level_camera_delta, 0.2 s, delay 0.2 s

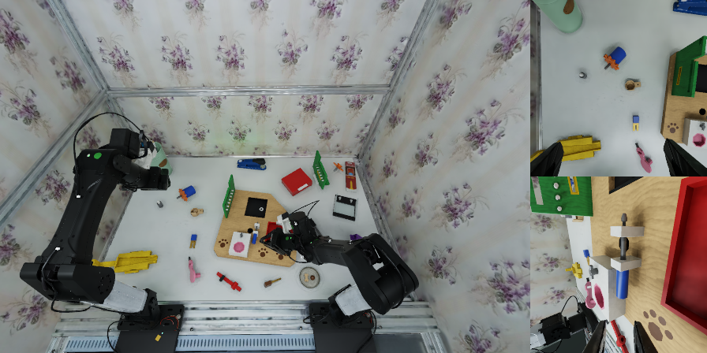R 0 815 361, -80 55 24, 55 83 -8, 23. L -359 585 459, 0 89 45, 100 0 1, 88. Camera 887, 0 77 64, 100 0 0

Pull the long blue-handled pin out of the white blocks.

R490510507502503501499 L500500500500500500500
